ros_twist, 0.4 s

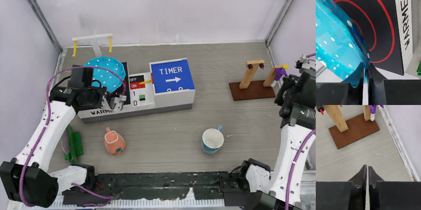R 242 -415 262, 79 -33 -52, -38 -93 1, 0. L 302 276 198, 54 -13 -83, -80 20 -56, 5. Camera -193 7 938, 51 2 -86, -1 -100 -3

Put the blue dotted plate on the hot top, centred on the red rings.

right_twist: {linear: {x: 0.000, y: 0.000, z: 0.000}, angular: {x: 0.00, y: 0.00, z: 0.00}}
right_gripper: {position: 0.000}
left_twist: {linear: {x: -0.002, y: -0.001, z: -0.033}, angular: {x: 0.01, y: 0.00, z: 0.01}}
left_gripper: {position: 0.000}
